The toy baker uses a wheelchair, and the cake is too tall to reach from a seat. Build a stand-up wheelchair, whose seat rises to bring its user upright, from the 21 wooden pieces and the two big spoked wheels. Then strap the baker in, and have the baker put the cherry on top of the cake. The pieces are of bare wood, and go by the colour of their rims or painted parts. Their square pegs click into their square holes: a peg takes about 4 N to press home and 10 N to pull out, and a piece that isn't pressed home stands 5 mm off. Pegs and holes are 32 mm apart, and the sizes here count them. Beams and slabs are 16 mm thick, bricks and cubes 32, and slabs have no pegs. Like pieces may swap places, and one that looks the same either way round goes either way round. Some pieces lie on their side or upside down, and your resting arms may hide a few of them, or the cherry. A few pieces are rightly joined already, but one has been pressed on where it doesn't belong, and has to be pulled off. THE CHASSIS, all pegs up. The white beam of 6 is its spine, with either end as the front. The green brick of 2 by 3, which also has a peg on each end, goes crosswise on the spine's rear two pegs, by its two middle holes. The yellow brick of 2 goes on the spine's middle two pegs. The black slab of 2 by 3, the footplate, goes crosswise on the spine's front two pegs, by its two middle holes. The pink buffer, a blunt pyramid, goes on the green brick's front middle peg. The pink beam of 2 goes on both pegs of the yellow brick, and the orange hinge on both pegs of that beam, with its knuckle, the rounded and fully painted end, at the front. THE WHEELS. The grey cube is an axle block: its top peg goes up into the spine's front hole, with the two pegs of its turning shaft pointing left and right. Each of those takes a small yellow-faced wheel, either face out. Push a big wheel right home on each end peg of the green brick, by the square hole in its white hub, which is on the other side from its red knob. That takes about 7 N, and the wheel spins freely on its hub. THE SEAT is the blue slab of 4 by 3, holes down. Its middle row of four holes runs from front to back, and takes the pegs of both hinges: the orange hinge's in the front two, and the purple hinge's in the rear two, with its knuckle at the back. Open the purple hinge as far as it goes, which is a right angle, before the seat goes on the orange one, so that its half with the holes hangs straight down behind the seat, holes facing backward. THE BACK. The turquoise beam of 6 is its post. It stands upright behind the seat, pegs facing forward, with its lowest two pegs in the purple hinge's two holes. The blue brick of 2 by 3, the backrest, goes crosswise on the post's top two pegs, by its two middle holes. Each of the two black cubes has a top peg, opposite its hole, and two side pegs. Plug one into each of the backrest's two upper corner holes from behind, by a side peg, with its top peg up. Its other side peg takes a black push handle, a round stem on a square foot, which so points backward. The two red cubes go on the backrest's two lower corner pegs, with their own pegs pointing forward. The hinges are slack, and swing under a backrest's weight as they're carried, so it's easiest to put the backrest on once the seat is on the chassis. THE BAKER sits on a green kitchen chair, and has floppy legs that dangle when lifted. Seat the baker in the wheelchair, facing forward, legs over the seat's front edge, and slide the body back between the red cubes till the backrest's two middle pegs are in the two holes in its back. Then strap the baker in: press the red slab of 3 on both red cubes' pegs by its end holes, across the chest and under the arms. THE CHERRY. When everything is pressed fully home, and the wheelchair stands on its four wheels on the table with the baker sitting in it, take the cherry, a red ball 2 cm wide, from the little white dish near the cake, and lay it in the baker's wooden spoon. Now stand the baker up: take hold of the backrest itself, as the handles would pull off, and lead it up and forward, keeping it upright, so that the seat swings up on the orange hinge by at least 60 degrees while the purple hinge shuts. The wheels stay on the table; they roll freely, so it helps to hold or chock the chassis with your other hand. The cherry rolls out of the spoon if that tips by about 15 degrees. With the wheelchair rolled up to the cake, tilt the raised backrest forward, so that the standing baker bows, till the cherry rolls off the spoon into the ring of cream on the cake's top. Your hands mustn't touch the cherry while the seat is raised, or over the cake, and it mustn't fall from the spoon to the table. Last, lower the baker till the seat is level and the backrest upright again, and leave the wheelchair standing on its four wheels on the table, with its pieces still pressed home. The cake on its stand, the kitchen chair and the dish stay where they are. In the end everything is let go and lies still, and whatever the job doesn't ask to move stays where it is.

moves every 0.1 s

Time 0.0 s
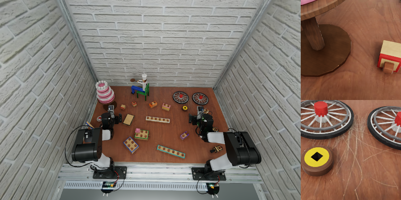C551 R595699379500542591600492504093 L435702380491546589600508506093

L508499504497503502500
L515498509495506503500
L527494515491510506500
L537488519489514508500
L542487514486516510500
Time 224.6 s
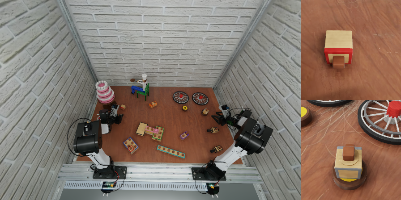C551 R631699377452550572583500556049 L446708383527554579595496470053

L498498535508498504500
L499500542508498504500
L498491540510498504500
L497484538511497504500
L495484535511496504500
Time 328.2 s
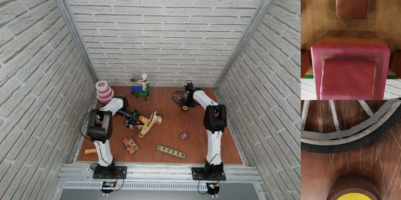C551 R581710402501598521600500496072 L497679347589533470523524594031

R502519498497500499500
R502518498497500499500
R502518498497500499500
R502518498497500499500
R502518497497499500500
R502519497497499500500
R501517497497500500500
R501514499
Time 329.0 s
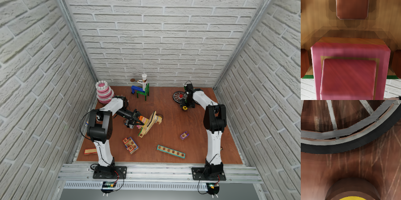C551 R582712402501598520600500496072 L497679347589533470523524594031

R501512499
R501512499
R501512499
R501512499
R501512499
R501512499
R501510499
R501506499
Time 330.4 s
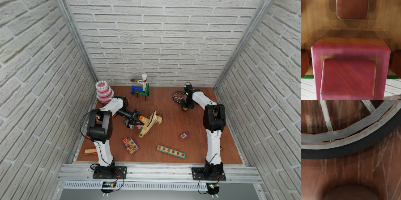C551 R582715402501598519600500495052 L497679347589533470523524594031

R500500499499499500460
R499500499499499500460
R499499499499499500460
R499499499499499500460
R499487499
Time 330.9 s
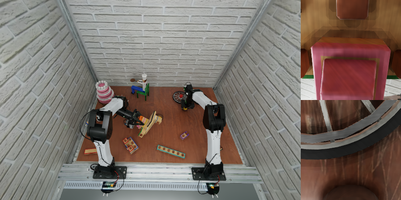C551 R582715402501598519600500495051 L497679347589533470523524594031

R499475499
R489459491501496496490
R480447483502492493490
R472443468503488488490
R462434460506483485490
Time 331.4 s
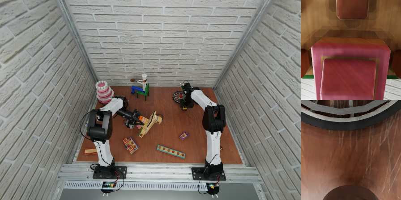C551 R577706397507598517600493503051 L497679347589533470523524594031

R463433455509482483490
R471439453509482482490
R481446452509484481490
R487450453510484480490
R490452452511484480490
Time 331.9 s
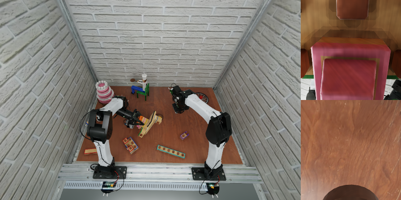C551 R562688378520593529592472526051 L497679347589533470523524594031

R491451453512484481490
R492456457512485482490
R492461460512485483490
R497471470510489486490
R497472471510489486490
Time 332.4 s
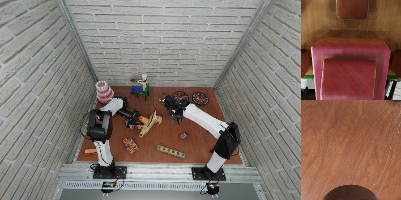C551 R555678362528585544578453541051 L497679347589533470523524594031

R496471470511488486490
R498472474510490488490
R498470471512489489490
R500467470514488488490
R499466466516485487490
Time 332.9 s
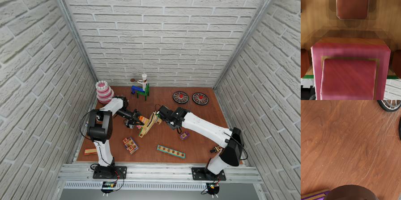C551 R549673351530576557561438549051 L497679347589533470523524594031

R496464465517484487490
R495468471518486486490
R493472477518488485490
R489477481519488484490
R486480484520488483490
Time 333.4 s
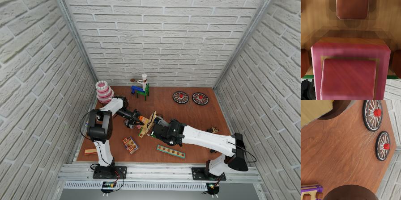C551 R542666339526560575538422549051 L497679347589533470523524594031

R482483484520488482490
R478483483520487483490
R473481484519487485490
R467478485518486488490
R469476489515488491490
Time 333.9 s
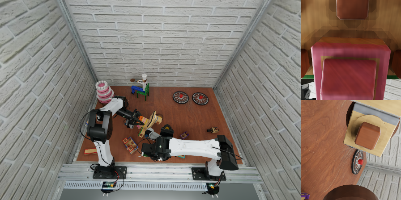C551 R530666331521543588512410541051 L497679347589533470523524594031

R471477489514489493490
R475479489512490493490
R478481489511491493490
R481483490510492494490
R484483492509493495490
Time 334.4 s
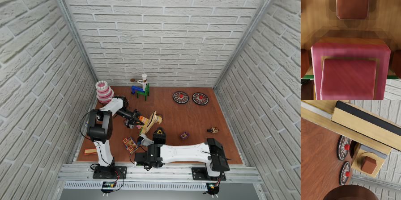C551 R520665327514534593502406534051 L497679347589533470523524594031

R490483495508495496490
R491484497508495497490
R491485498508495497490
R490486499508494497490
R487488499508493497490
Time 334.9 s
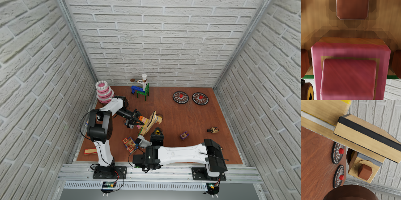C551 R517665326512530595498405531051 L497679347589533470523524594031

R487489499507493497490
R488490498507494496490
R492489498507495497490
R495488497506496498490
R497489497506497499490
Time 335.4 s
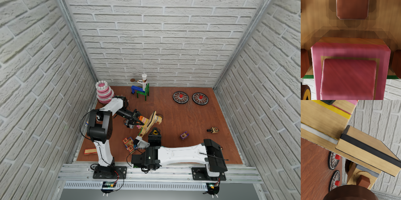C551 R514665327509528595494404529051 L497679347589533470523524594031

R498489497505497499490
R498489498505497499490
R499489498505497499490
R499488498505498499490
R500486498505498500490
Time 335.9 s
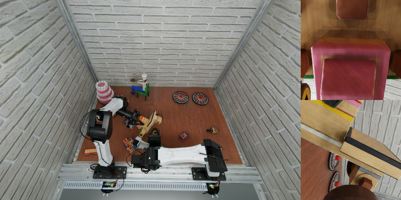C551 R513666327508528596493405529051 L497679347589533470523524594031

R500485498505498500490
R500485498505498500490
R500485498505498500490
R500486498505498500490
R500486498505498500490
R500487498505498500490
R501488498504499500490
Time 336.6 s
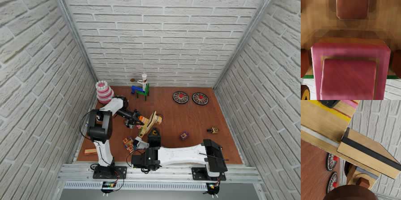C551 R513665327508527596492404527051 L497679347589533470523524594031

R501488498504499500490
R501489498503499500490
R500489498503499501490
R500489498503499501490
R500489498503499501490
R500489498503499501490
R500489498503499501490
R500489498503499501490
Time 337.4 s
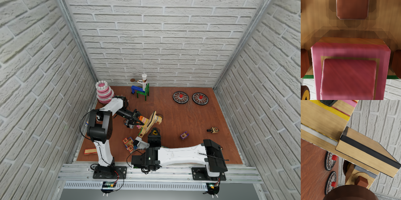C551 R513665326507526596492404527051 L497679347589533470523524594031

R500490498503499501490
R500491499
R500494500
R500495501
R500496500
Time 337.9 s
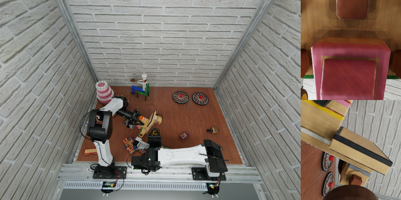C551 R513663326507524597491403525051 L497679347589533470523524594031

R500496500
R501497504499499501490
R502497508498499500490
R504497512
R505497514497499500490
R504499512497499500490
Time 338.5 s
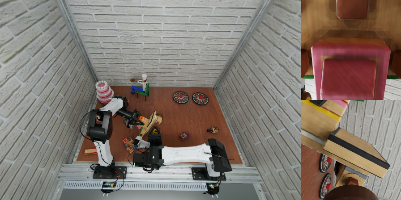C551 R514662328505524597489404525051 L497679347589533470523524594031

R501500507497499500490
R499503507497499501490
R501505509497500501490
R503505510497500502490
R503503511497500502490
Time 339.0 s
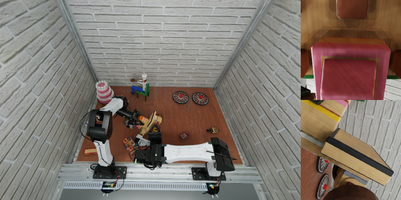C551 R514663331505524597487404525051 L497679347589533470523524594031

R503502511497500503490
R502503510497499503490
R501503508497499503490
R500503505497499503490
R498502503496499504490
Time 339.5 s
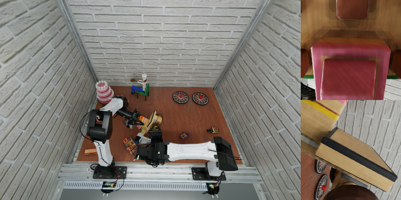C551 R515663333505524597486404524051 L497679347589533470523524594031

R499502502496500504490
R500502502496500503490
R500502503497500503490
R500502503497500504490
R500502503497500504490
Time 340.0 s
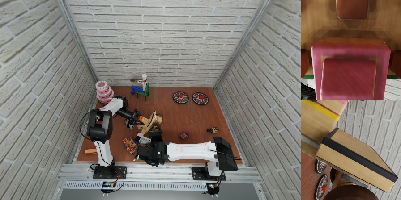C551 R515663333505524597486404524051 L497679347589533470523524594031

R500502503497500504490
R500502503497500503490
R500502502497500503490
R500502502497500503490
R500501501497500503490
R500501501497500503490
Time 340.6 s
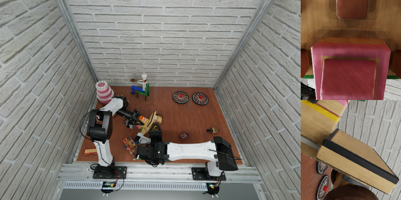C551 R515663333505524597487404525051 L497679347589533470523524594031

R501501501497500503490
R501501502497500502490
R501500502498500502490
R501500502498500502490
R501500501498500502490
R501500502498500502490
R501500501498500502490
R501500501498500502490
R501500501498500503490
R501500502498500502490
R501500501498500502490
R501500502498500502490
R501500502498500502490
R501500501498500502490
R501500501498500502490
R501500501498500502490
R501500502498500502490
R501500502498500502490
R502500503497500504490
R502499504497501506490
R502499504497501505490
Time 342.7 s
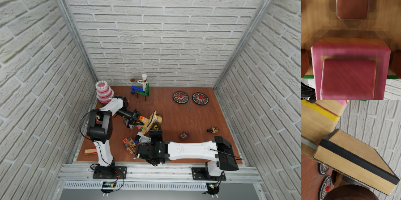C551 R515663334505526596489404526051 L497679347589533470523524594031

R501501503498501504490
R500501501498500503490
R500501501498500503490
R500501501498500503490
R500501502498500503490
R501501503499500503490
R501501504499500503490
R501501504
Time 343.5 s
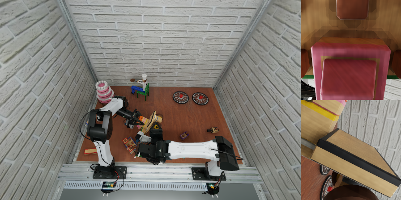C551 R515664335505527596491404527051 L497679347589533470523524594031

R501501504
R501502504
R501502504
R501502504
R502502504
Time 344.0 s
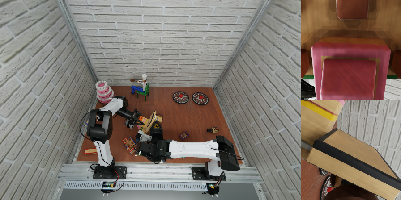C551 R516664336506527596491404527051 L497679347589533470523524594031

R502502504
R503502506
R504503508
R504503507
R503502505
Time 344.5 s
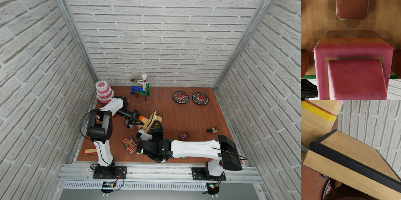C551 R516664337505527596493404527051 L497679347589533470523524594031

R503502503
R503502503
R503502503
R503502503
R503502502
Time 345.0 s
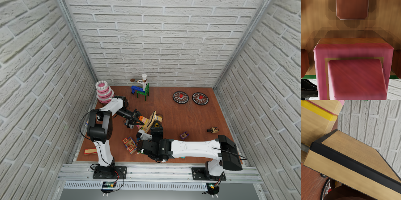C551 R516664337504527596492404527051 L497679347589533470523524594031

R503502502
R503502502
R503502502
R503502502
R503502502
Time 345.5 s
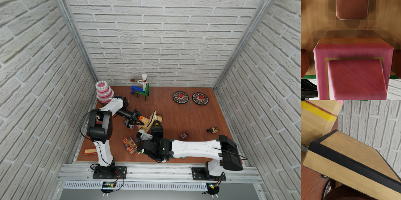C551 R516664337504527596493404528051 L497679347589533470523524594031

R503502502
R503502502
R502502502
R502502502
R502502501
R502502501
R502501501
R502501501
R502502501
R502501501
R502502501
R502502501
R502502501
R503502504 L500500499
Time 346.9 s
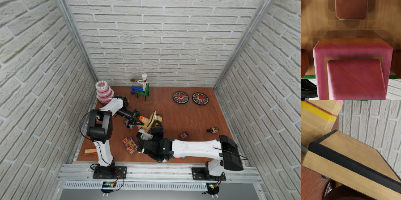C551 R516664338504528596493404528051 L497679347589533470523524594031

R503501507499501500490 L500500497501501500490
R506502510499502499490 L500500493501503501490
R508503511499503498490 L500500488500505501490
R510503511500504497490 L500499484500506502490
R513504513501505496490 L499499480500507503490
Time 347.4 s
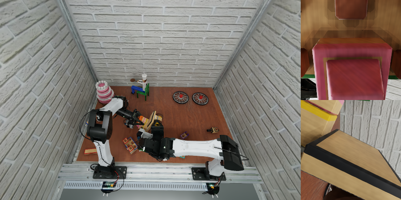C551 R517665339504529596494405529051 L497679347590533470523523594031

R516504515501506495490 L499499476500509503490
R518505517501507495490 L499499473500511504490
R518505517501507494490 L499498472500511504490
R518505517503507494490 L499498473500510504490
R518506517505507494490 L499498473500510504490
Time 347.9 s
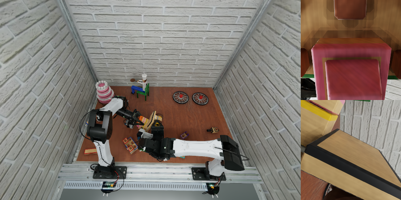C551 R517665339503529596493405529051 L497679347590533470524523594031

R517505517503509494490 L499498473500510504490
R515504517500512495490 L499498474500510504490
R516502517498510495490 L499498474500510504490
R518503517497508496490 L499499474501510504490
R519505516500505496490 L499499474501511505490
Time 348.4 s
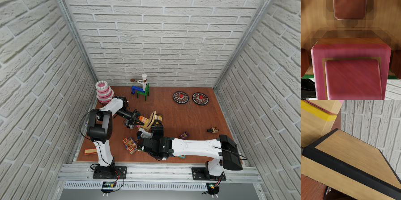C551 R517664339504530595494405530051 L497679346590532470523524594031

R519506516503502496490 L499499474501511505490
R518506516505504495490 L499499474502511505490
R516507517506507493490 L499499475502511504490
R515505517503509492490 L498500476502510504490
R516505518501510493490 L498499476502510504490
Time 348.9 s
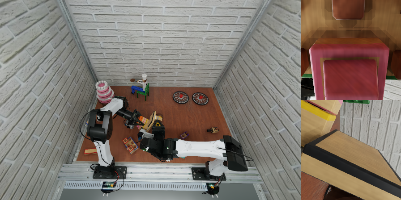C551 R517665339501529596494405529051 L498679346590532469524525594031

R516505518501510493490 L498499476502510504490
R515505517501510494490 L498500476502510504490
R515506517502509494490 L498500475502511505490
R515506517502509494490 L498500475502511505490
R515506517502509494490 L498500475502511505490
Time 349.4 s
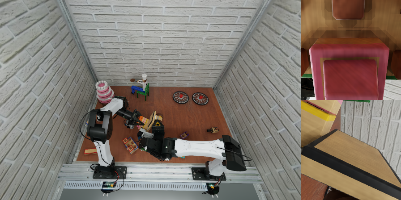C551 R517664339502530595494405530051 L498678346590531469523525594031

R515506517502509494490 L498500475502511505490
R515506517502509494490 L498500475502511505490
R515506517502508494490 L498500475502511505490
R515507517502508494490 L498501476502511505490
R512506514502507495490 L498501480502509504490
R509505512502506495490 L498501484502507504490
R506504509502505496490 L498501489502505503490
R503503506502503497490 L498502494502503502490
R503503506502503497490 L498502494502503503490
R501503504501503498490 L498502498502502502490
R499502502501502498490 L497502501502500501490
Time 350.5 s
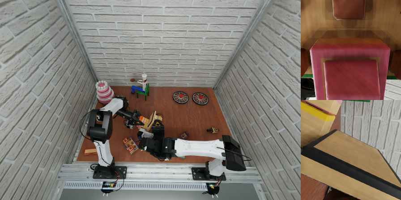C551 R517664339502530595495405530051 L498678346590531469523525594031

R499502501 L497502502
R496501499501501499490 L498502505502499501490
R494500497501500500490 L499502507502498500490
R494500497 L499502507
R493500496501499500490 L498501509502498500490
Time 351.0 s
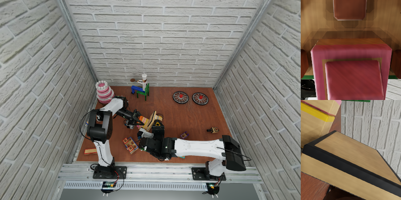C551 R517664339502530595496405530051 L498678346590531470523526594031

R492499494 L498501511502497499490
R492500494 L498501511502497499490
R493499495 L498501511502497499490
R493500496 L498501511502497499490
R494499496 L498501511503497499490
R494499496 L498501511502497499490
R494500496 L498501511502497499490
R494500496 L498501511502497499490
R494499496 L498501511503497499490
R494500496 L498501511503497499490
R493500496 L498501511503498499490
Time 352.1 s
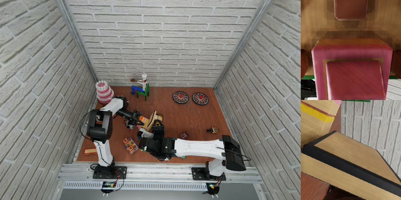C551 R517664339502530595496405530051 L498678346590531470523526594031

R494499496 L498501511503498499490
R494499496 L498501511503498499490
R494500496 L498501511503498499490
R494499496 L498501511503498499490
R494500496 L498501511503497499490
R494500496 L498501510503498499490
R492499494501498499490 L498501512502497499490
R491499493 L498501514502496498490
R491499493 L498501513502496498490
R491499493 L498502513503497498490
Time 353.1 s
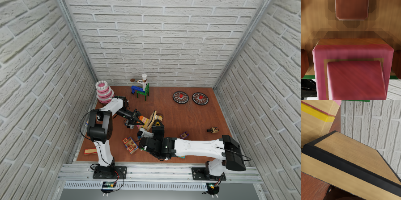C551 R517664339502530595496405530051 L498678347590531470522526594031

R491499493 L498502513503497498490
R491499493 L498502513503497498490
R491499493 L498502513503496498490
R491499493 L498502513503497498490
R491499493 L498502513502497498490
R491499493 L498502513503497498490
R491499493 L498502512502497498490
R491500493 L498502512502497498490
R491500493 L498502512502497498490
R491500493 L498502512502497498490
R493500495 L498502509503498499490
R496501497501499498490 L499502505503499500490
R497502499501500498490 L499502503503500500490
R499502500501501498490 L499502501503501500490
R499503500 L499502500503501500490
R499503499 L499502499502502501490
R499503499 L499502499
R499503499 L499502499
R498503499501501497518 L499502499
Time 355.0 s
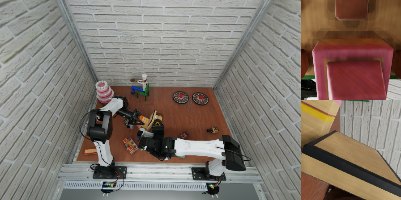C551 R517664339502530595496405530051 L498678347590531470522525594031

R499503499501501497518 L499503498
R498503499501501497516 L499503498
R496502498 L500504496
R494501498 L502504495498501502490
R493500498 L502504495497501502490
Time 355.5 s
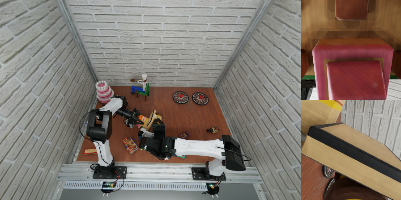C551 R519664339504530595493405531068 L497678348591531471523521595031

R493498486 L502504495497501502490
R492495474 L502503494497501502490
R502488472499503504500 L502503494497501502490
R513482472496505506500 L502503494496501502490
R530483490494509508500 L502503494496501502490
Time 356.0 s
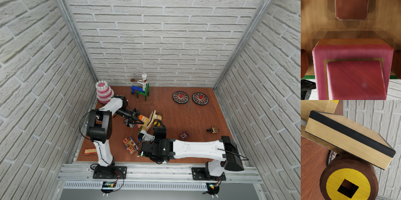C551 R520661333506533594498406533068 L497678348591532472523520595031

R538487503492510509500 L502503494496501502490
R536491508491509510500 L502503494496501502490
R538490510490509513495 L502503494496501502490
R536494508490508513495 L502503494496501502490
R529499506490506511500 L501503494496501502490
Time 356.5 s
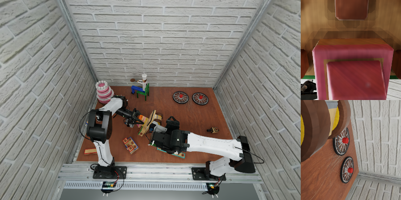C551 R537655338514543589517410541063 L497678348591532472523520595031

R526503509489508512500 L500503495497501502490
R523507513487509514500 L500503495497501502490
R516516522486511514500 L500503495497501502490
R508522528486511514500 L500502496497500501490
R495519521489507511500 L500502496497500501490
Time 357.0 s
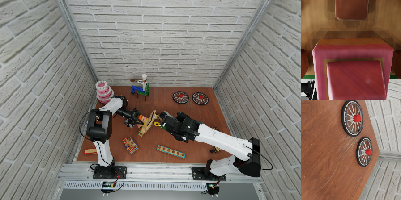C551 R551658347524558578538420547063 L497678348590532471523521595031

R489520523490505512500 L500502496497500501490
R487519528490506513500 L500502496497501501490
R488515528492505513500 L500502496
R491514533493506514495 L500502496
R491515533493506515495 L500502496497500501490
